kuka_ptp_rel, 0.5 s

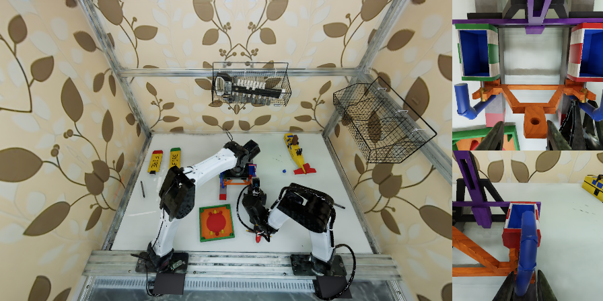R joints 55 115 31 57 54 21, 325 -77 58, 96 -3 -27, -3 -100 0, 20. L joints -45 120 108 -69 -10 -45, 336 9 126, 23 2 -97, 1 -100 -2, 40. Camera -124 31 871, 64 3 -77, 2 -100 -2

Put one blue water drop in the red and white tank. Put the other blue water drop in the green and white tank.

R: PTP_REL {A1 6.72, A2 -10.89, A3 -0.76, A4 -21.66, A5 5.00, A6 7.77}
R: GRIP(19.3)
L: PTP_REL {A1 -0.09, A2 0.32, A3 10.74, A4 -11.25, A5 -0.06, A6 -1.71}
L: GRIP(39.8)
